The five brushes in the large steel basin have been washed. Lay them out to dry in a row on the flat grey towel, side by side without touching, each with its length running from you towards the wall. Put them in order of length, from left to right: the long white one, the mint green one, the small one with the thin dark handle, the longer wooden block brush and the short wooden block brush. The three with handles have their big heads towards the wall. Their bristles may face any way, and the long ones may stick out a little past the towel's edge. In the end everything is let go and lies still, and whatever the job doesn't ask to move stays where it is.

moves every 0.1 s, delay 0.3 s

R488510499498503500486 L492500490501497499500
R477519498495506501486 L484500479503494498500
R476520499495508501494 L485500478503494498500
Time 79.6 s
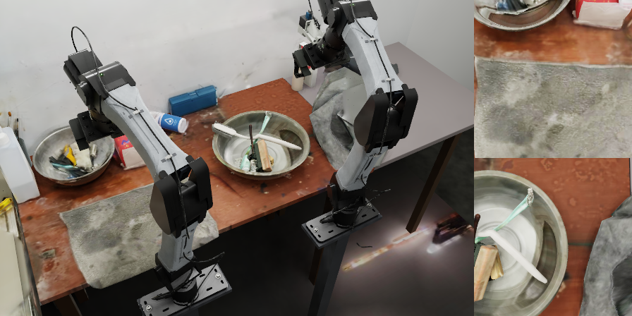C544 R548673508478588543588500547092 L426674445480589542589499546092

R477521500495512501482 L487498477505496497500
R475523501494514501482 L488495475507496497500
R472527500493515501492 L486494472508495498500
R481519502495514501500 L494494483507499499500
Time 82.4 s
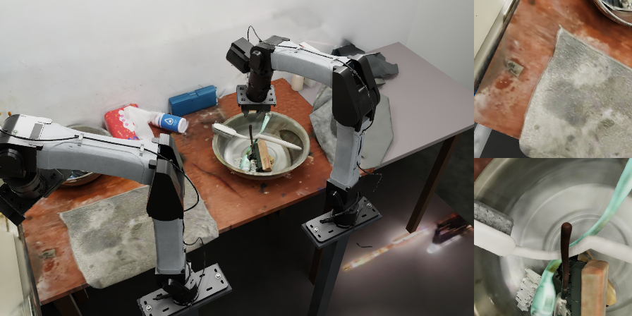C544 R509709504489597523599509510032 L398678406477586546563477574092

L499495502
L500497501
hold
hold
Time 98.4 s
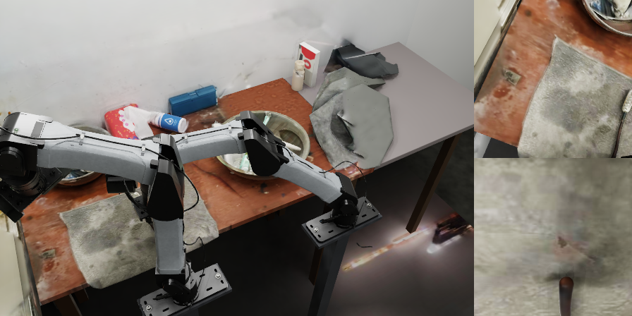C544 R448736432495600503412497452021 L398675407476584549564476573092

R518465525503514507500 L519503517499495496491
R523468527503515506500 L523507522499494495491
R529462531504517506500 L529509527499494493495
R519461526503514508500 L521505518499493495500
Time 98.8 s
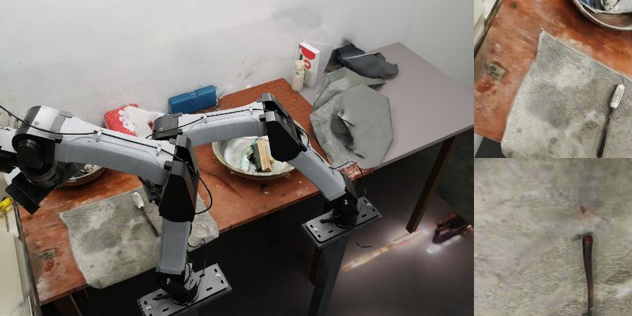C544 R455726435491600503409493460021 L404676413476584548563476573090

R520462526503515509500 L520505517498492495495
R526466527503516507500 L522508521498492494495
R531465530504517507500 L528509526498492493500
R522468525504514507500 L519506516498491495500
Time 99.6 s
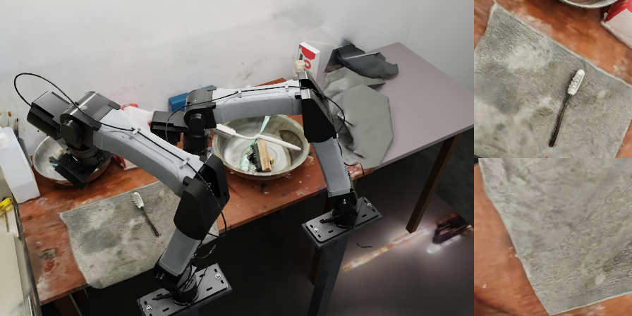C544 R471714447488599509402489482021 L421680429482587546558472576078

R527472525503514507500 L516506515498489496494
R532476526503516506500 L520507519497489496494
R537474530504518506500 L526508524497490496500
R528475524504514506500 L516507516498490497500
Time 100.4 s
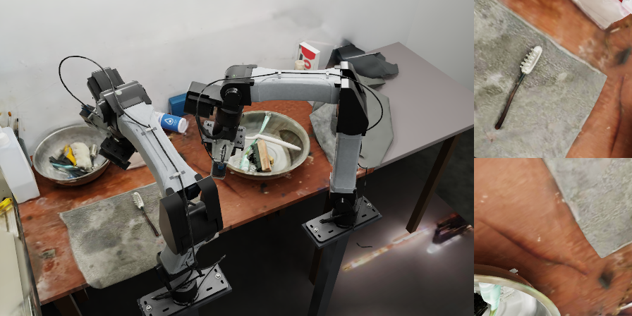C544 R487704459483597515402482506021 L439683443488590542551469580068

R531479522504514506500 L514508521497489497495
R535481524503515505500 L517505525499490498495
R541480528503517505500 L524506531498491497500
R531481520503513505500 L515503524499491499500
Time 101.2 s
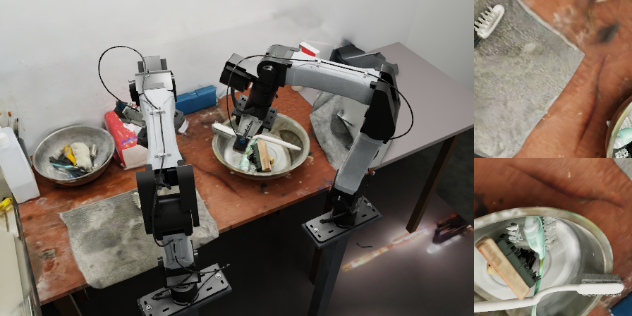C544 R506696474481596522409474532021 L456690457493594534541471587058

R530483515502510505500 L517500527501491499495
R534485516501511505500 L521499530501492499495
R539482520501513506500 L527501535501492498500
R529484512502508506500 L519502527500493499500
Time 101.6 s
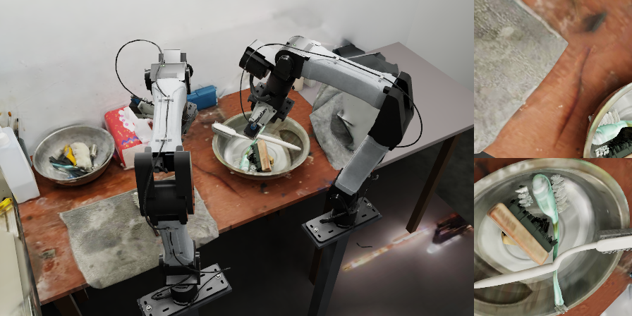C544 R516692480480594526415470544021 L463692464494595532537472589054

R528484511502507506500 L519502527501492499495
R531483514502509507500 L522500531501493499495
R537480518502511507500 L529503535500493498500
R526482510502507506500 L521504526499494499500
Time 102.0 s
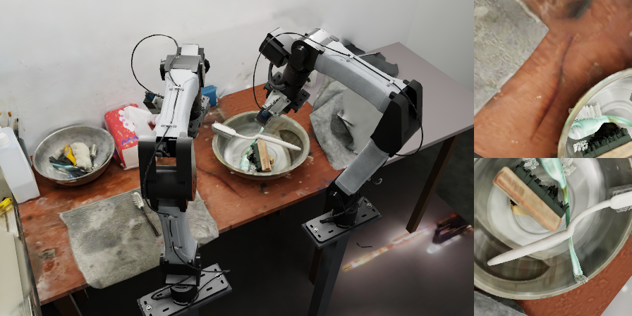C544 R526690487481594529423467555021 L471693471496595530532472591050

R524479511503506507500 L521505524499493499495
R527474515504508509500 L524503527499493499495
R534471519505511510500 L531505533499493498500
R522475512505506508500 L522507525499494499500
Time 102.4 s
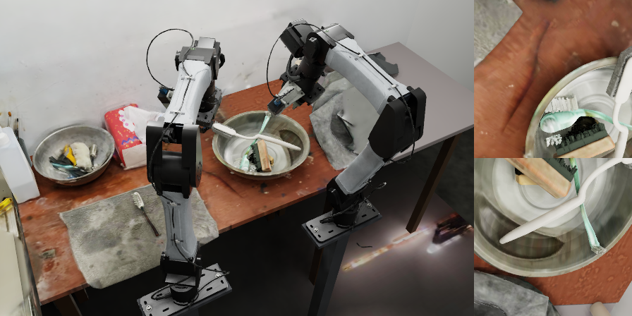C544 R536689493481594529432466564021 L479695480498596529528472592046

R521476511505505507500 L522508524499494499494
R525476514504507508500 L525505526499494498494
R532474520504510508500 L533507532499494498500
R521479513504506506500 L525510524498495498500
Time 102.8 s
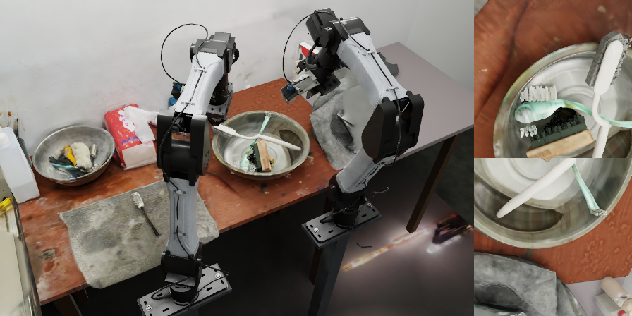C544 R546684499478592533443461572021 L487696488499596528522473594040

R518479512504505506500 L525515523498495498500
R521478512504506507500 L526515523498494497500
R524477515505508507500 L530517525499495497500
R518479511505506506500 L526519520498496497500
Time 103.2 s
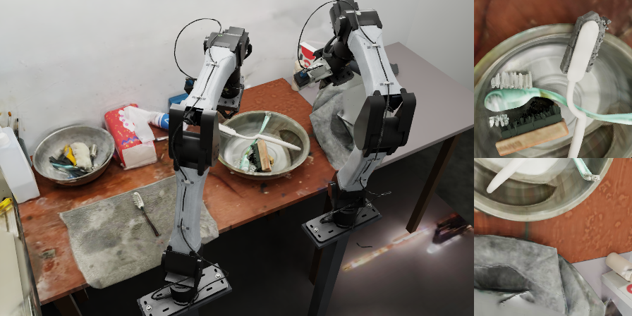C544 R555681505477591535454458578021 L495698496500597526518474595037

R508482504504503504500 L519521513498497498495
R503484500504501503500 L513520509499497499495
R501486498504500502500 L511520506
R501487498504501501500 L510524502497499500500
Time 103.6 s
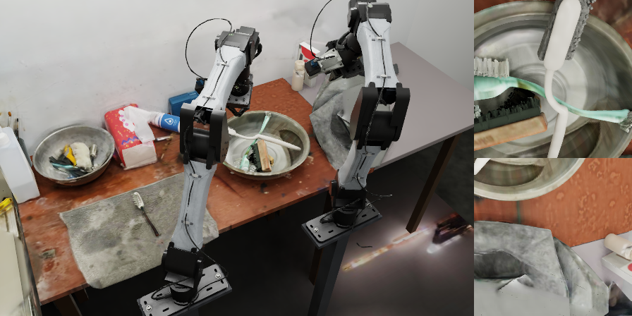C544 R562678510475589538462455581021 L501702502502597525514475596036

R501487498504501501500 L508521500497499500500
R502487498504501500500 L508517500
R502489498503501500500 L508515500
R501493498 L508513500
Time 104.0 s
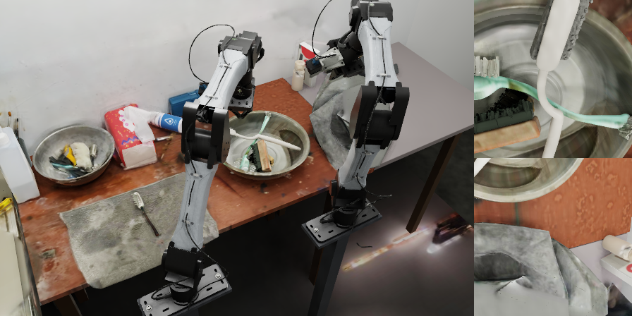C544 R562677510474589538462454580021 L503707505503597526512474596033

R500496498 L508512500
R500497498 L507509499
R500497498 L507505499
R500498499 L507503498
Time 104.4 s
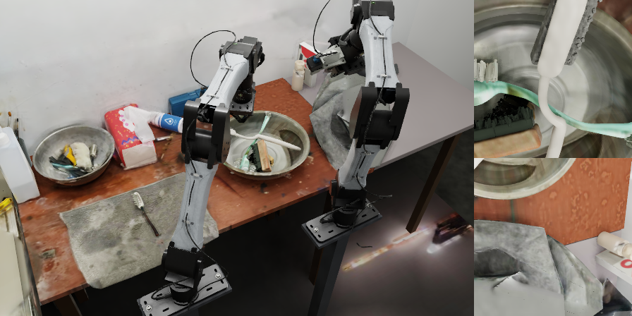C544 R562675510474588540463453580021 L503711505503597525512475596033

L507502498
L507502499
L507502499
L505502499
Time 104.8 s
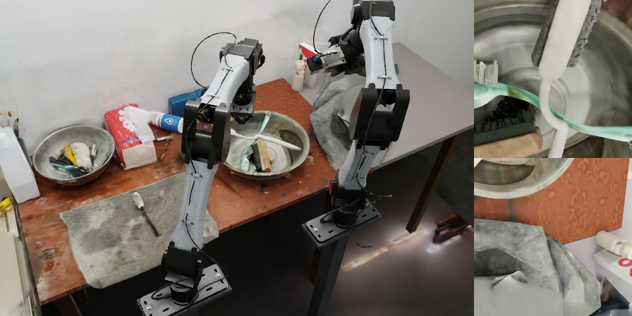C544 R562675510474588541463452579021 L503712505503597524512475596033

L503502500
L500502500
L500502501
L500502500
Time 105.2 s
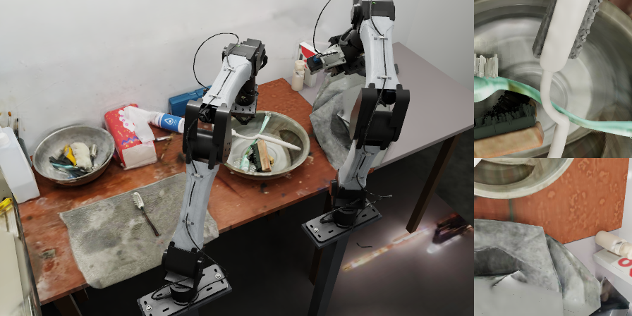C544 R562675510474588541463452579021 L505712505503597524512475596033

L500502500
L500502500
L500502500
L500502500
L500502500
L499502500
L499502500
L499515502497499502500
L498527504495499504500
L497539507493499505500
L497540508494499505500
L496532508497499505500
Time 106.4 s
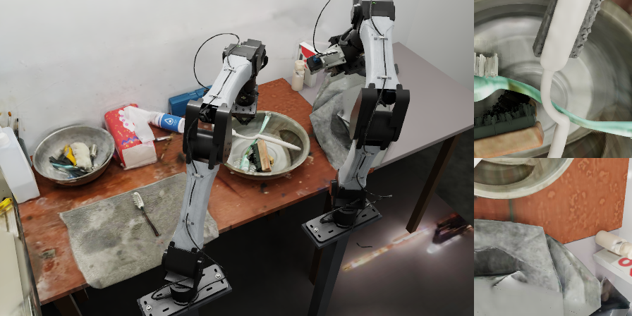C544 R562675510474588541463452580021 L505713505502597523511476597033

L496520506499499504500
L495517503499499504500
L495518503498499504500
L495519502497499504500
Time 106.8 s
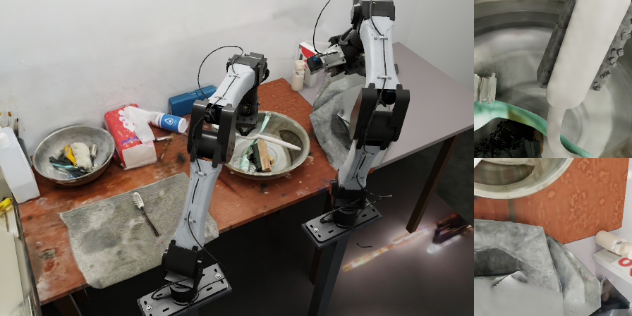C544 R562675510474588541463452580021 L505726507499598517512483598033

L496518502498499503500
L496514503499499503500
L496511502499499503500
L495513501499500503500
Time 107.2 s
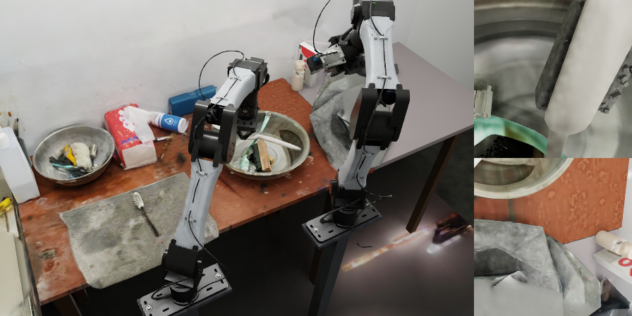C544 R562675510474588541463452580021 L505730507497599516512485598033

L496514502499500503500
L496511501498500503500
L496507501
L496505501
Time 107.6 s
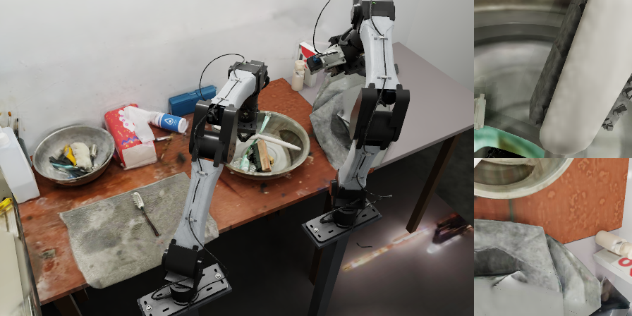C544 R562675510474588541463452580021 L504733508496599516512485598033

L497501502
L497499502
L497499502
L498499502
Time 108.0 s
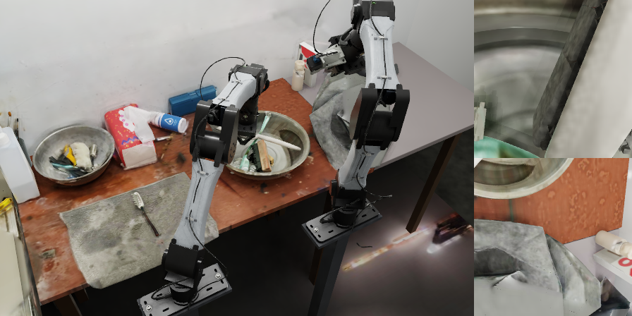C544 R562675510474588541463452580021 L504735508495599514512487598033

L499499502
L500498502
L500498502
hold
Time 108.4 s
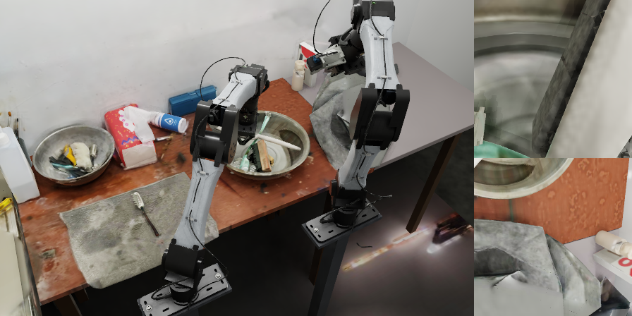C544 R562675510474588541463452580021 L504736508494599514512487598033

hold
hold
hold
L500500500500500500495
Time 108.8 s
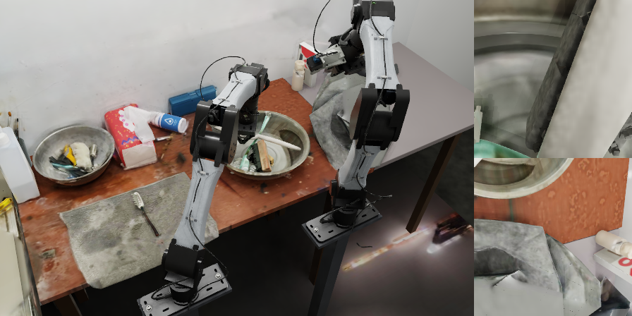C544 R562675510474588541463452580021 L504735508494599515512486598033

L500500500500500500495
L500500500500500500492
L500500500500500500492
L500500500500500500492
L499500500500500500492
L500500500501500500492
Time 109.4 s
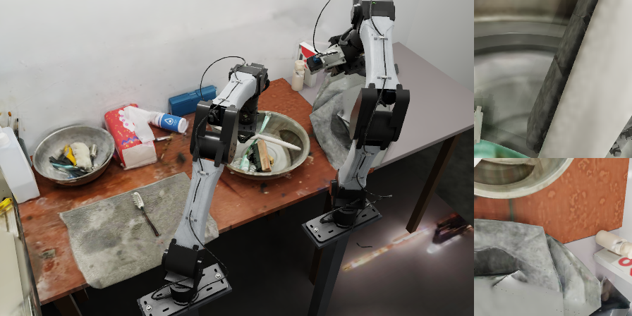C544 R562675510474588541463452580021 L504735508494599515512486598022

L500500500500500500493
L499500499500500500494
L499500499500500500495
L499500499500500500495
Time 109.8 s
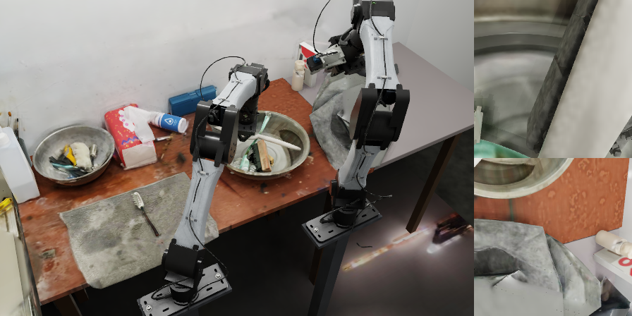C544 R562675510474588541463452580021 L504735508494599515512486598012

L500500499500500500495
L500495501501500500506
L501489502
L501480504502500499500
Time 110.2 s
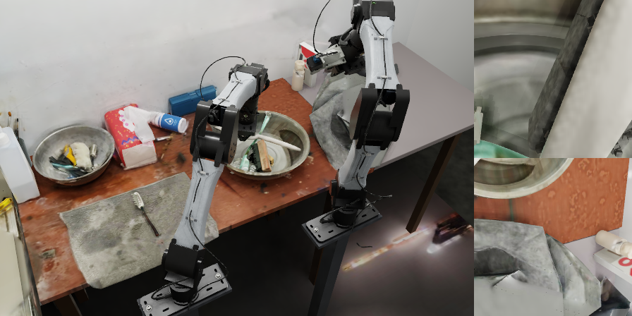C544 R562675510474588541463452580021 L504735508493599515512486598010

L503471509504500498500
L502469508505500497500
L500470505504500497500
L496478497501500496500
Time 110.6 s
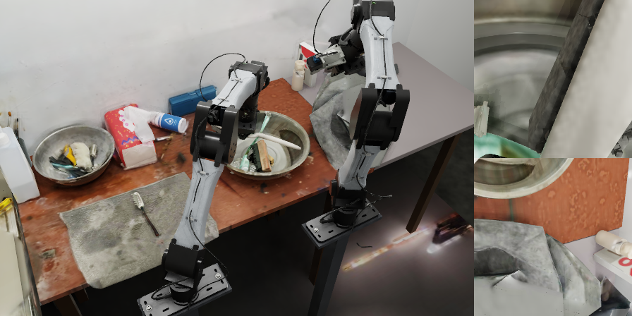C544 R562675510474588541463452580021 L504730508494599515512485598010

L496482496500500495500
L495486493499500494500
L494485492499500494500
L495483491499500494500
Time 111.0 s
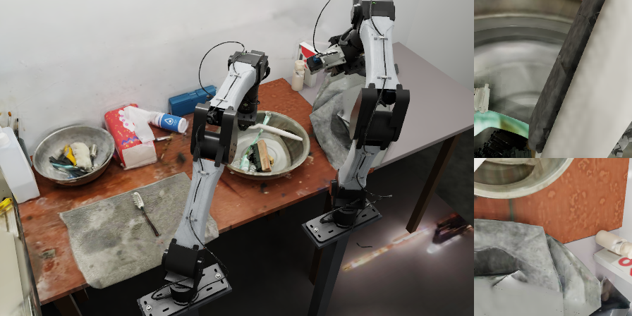C544 R562675510474588541463452580021 L504725508495599516512484598010

L496477491501500494500
L496474491502500494500
L496474492502500494500
L498476494502500495500
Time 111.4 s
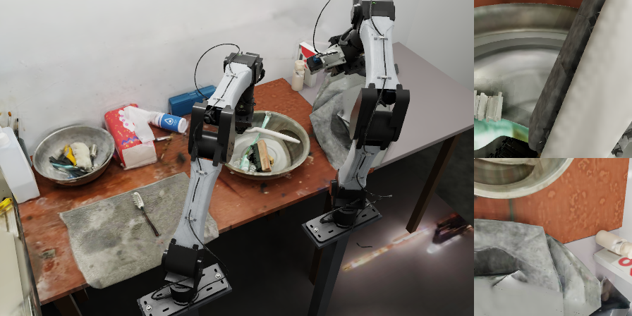C544 R562675510474588541463452580021 L501726506497599512511489599010

L499480496502500496500
L501481497503500496500
L501481498503500496500
L501481497503500496500
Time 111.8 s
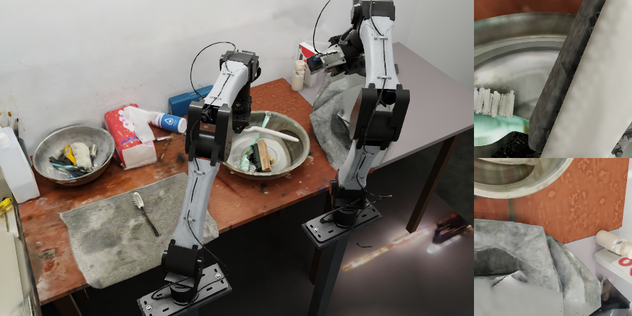C544 R562675510474588541463452580021 L500724505498599510511490599010

L501481498503500496500
L500483498503500497500
L500489499
L500497499
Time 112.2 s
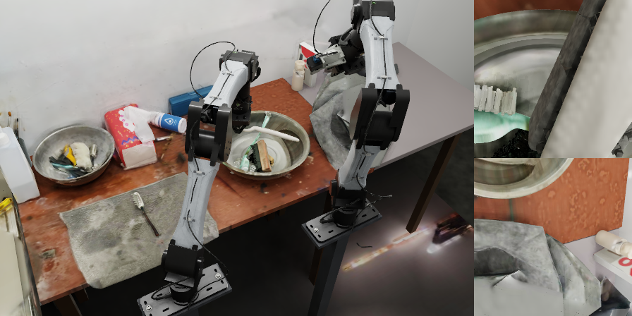C544 R562675510474588541463452580021 L500723504500599511511489599010

L500502499
L500504499
L499503500
L499502500
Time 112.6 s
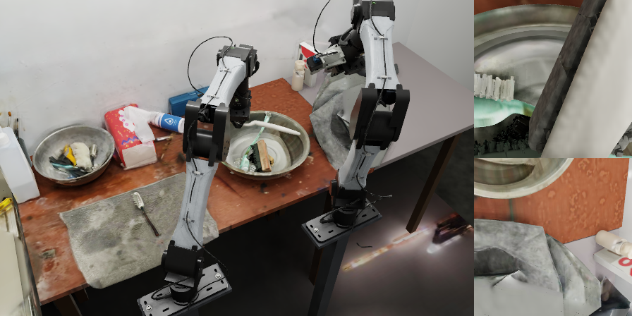C544 R562675510474588541463452580021 L501719504502599514511486598010

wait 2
L488503492499503500500
L475505484499506501500
L472501483500507500500
L470494483502508500500
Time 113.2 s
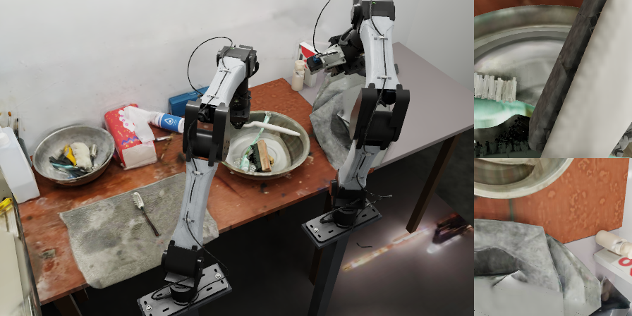C544 R562675510474588541463452580021 L500720503502599512511488599010

L471494482502510500500
L469498479501511500500
L477499485501509500500
L476500485501510500500
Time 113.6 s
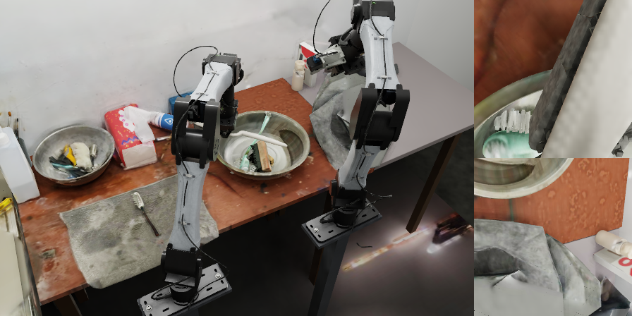C544 R562675510474588541463452580021 L488722496502600510517490598010

L475501484501511500500
L469501480501511500500
L476499486502509500500
L476499486502510500500
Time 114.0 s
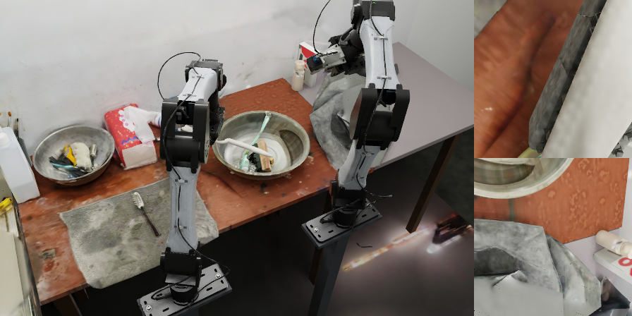C544 R562675510474588541463452580021 L479723489503600508525492597010

L474501484501511500500
L468502480501512500500
L476501487501510500500
L477500487501510500500
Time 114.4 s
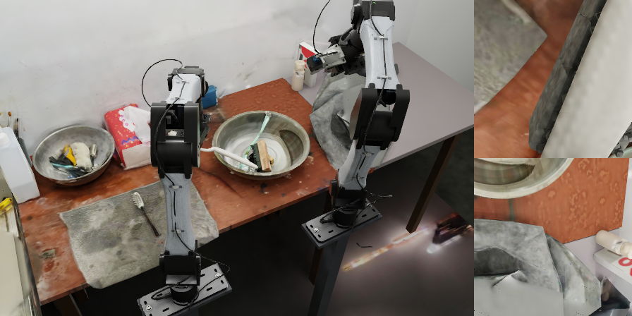C544 R562675510474588541463452580021 L470724483503600508531492595010

L474502485501511500500
L469503481501512500500
L475501487502510500500
L476501487502511500500
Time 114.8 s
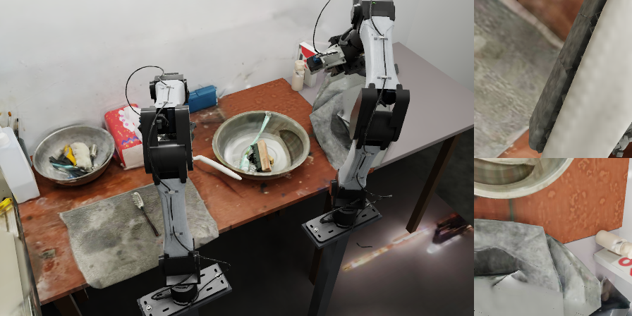C544 R562675510474588541463452580021 L459725476505600506539493592010

L474502485502512500500
L468503481501512500500
L476502487502510500500
L476502488502511500500
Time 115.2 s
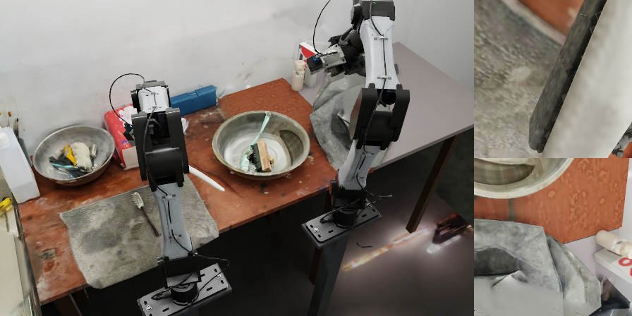C544 R562675510474588541463452580021 L449726469505600505546493589010

L474502485502512500500
L467503481501512500500
L476502487501511500500
L477502487501512500500
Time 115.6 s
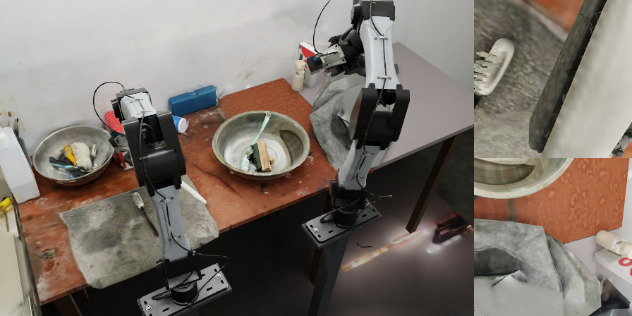C544 R562675510474588541463452580021 L439727463506600504552493585010

L474504484501512500500
L468505479500512500500
L476504484500511500500
L477505485500512499500
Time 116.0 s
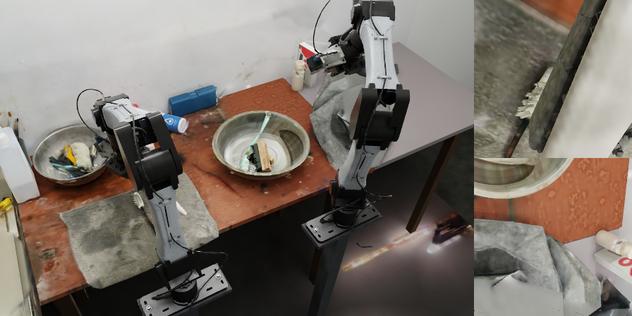C544 R562675510474588541463452580021 L431727458506600504558493581010

L473507483499512499500
L466508480499512499500
L474508487499511499500
L473509489499512499500
